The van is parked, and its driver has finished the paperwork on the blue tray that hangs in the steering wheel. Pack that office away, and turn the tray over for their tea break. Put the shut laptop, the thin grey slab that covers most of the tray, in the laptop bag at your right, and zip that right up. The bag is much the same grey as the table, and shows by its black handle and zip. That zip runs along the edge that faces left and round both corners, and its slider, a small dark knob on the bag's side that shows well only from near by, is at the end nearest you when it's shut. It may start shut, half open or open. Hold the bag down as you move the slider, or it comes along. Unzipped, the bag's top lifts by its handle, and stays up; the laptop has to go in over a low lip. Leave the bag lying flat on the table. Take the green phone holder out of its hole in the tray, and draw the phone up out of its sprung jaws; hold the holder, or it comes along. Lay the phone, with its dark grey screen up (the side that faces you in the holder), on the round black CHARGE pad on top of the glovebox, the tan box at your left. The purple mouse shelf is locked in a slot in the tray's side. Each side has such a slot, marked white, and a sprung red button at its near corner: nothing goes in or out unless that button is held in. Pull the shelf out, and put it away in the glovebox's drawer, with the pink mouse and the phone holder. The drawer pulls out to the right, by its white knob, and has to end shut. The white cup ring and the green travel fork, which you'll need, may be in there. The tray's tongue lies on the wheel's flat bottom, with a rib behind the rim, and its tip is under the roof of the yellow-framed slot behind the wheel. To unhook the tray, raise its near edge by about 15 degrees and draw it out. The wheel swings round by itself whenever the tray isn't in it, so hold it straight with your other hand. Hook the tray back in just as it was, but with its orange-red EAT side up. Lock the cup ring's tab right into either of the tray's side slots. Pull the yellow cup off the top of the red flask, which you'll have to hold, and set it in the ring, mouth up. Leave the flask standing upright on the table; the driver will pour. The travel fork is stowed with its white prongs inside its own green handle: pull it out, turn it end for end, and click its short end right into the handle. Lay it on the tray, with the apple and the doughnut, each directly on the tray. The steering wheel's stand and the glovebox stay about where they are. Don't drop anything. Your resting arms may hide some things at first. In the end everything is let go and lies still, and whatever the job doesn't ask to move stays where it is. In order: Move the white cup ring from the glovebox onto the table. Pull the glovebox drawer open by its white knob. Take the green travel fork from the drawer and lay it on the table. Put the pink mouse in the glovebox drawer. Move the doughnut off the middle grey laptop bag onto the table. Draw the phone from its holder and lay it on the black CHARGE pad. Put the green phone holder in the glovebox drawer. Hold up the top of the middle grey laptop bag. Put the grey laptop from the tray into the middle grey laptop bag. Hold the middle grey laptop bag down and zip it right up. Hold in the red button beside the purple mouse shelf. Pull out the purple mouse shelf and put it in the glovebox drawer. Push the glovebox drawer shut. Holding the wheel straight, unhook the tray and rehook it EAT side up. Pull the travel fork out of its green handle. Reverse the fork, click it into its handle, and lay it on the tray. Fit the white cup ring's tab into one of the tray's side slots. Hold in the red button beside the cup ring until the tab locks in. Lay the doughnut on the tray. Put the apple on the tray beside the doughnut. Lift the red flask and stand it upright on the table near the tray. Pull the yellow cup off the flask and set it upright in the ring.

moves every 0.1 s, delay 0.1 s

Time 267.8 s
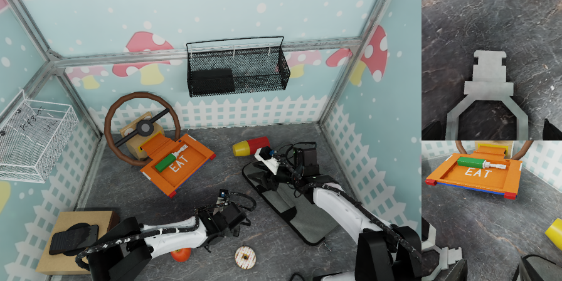C550 R529671356419542542545499589044 L503709328513586550598498479091

L496513496498501503500
L497509498
L499504499
L500501500
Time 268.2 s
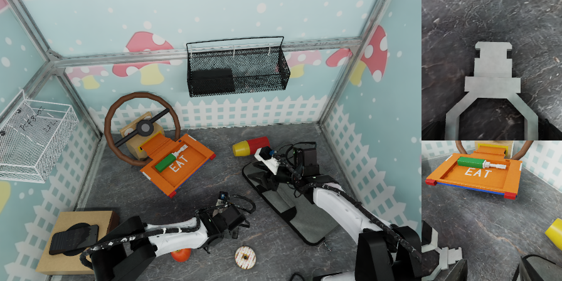C550 R529671356419542542545499589044 L502712327511587549598500478091

hold
hold
hold
R500501500500500500460 L499500500500500500460
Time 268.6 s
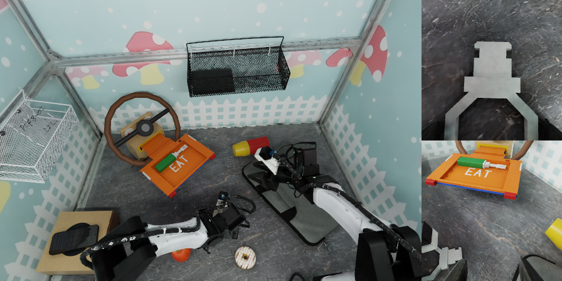C550 R529671356419542542545499589044 L502713327511587549598500478091

R500500500500499500460 L499500500500500500460
R500501500500499500478 L497500498499500501460
L495500497499500502460
R500500501500500500500 L493489495498501503460
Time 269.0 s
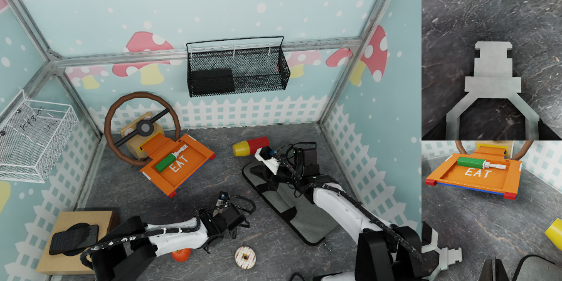C550 R529671356419542542545498589000 L502713327511587549598500478079

R500499502500501500500 L491477493497501505490
R496499504501504501500 L486458492497506504490
R492499506501507501500 L484441493499510501490
R477502502502511502500 L467438492501516498490
